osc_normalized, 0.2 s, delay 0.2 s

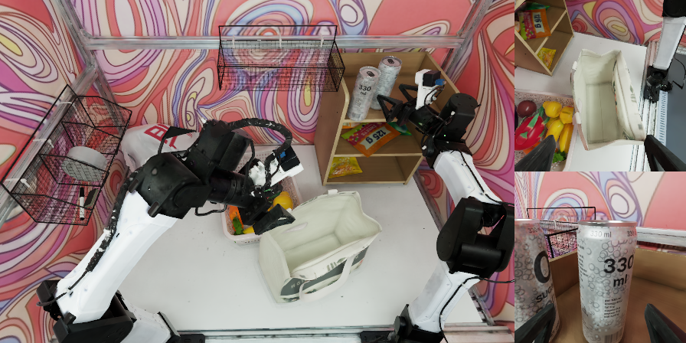R 557 -323 390, 85 51 8, 51 -86 2, 81. L 192 17 398, 22 -73 -65, -96 -29 0, 82. Camera -131 63 872, 65 0 -76, -1 -100 -1

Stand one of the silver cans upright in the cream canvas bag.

[0.065, 0.038, 0.002, -0.006, -0.002, -0.002, -0.80, 0.000, 0.000, 0.000, 0.000, 0.000, 0.000, -0.83]
